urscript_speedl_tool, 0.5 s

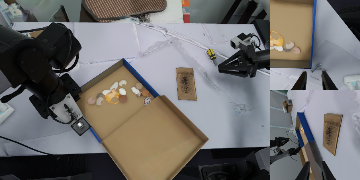R 318 440 295, -85 53 5, 53 85 -4, 22. L -173 424 144, -1 100 0, -72 0 -69, 28. Camera 560, 3 91 42, 100 -4 0

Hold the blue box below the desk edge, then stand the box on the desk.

halt
